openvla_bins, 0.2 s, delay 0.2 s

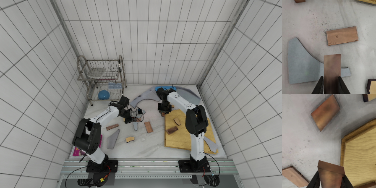R 181 158 931, 1 66 75, 98 12 -12, 28. L -43 197 877, 58 48 66, 11 76 -64, 24. Camera 892, 0 -64 -77

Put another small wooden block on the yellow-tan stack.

149 128 134 126 128 127 0 171 138 122 125 126 128 0
